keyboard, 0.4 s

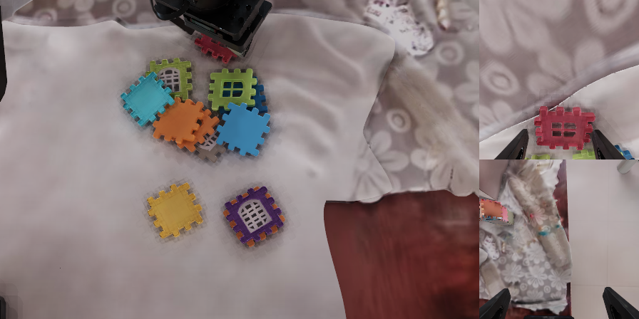R 406 402 436, -7 89 45, 99 2 12, 95. L -85 689 412, -3 100 0, 87 2 -49, 65. Camera 711, -8 93 35, 100 9 0

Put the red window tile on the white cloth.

L> a1 r10 x24
